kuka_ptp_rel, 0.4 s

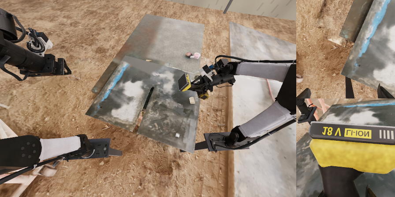R joints 2 102 63 -49 -65 -75, 300 -213 146, -2 91 -41, 98 -6 -20, 44. L joints 14 78 97 -85 6 10, 272 428 316, 43 0 -90, 4 -100 1, 82. Camera -48 83 648, 49 -5 -87, -5 -100 2

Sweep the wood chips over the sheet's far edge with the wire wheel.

R: PTP_REL {A1 -1.12, A2 9.97, A3 14.67, A4 -6.12, A5 2.79, A6 -4.13}
R: GRIP(0.0)
L: GRIP(82.4)
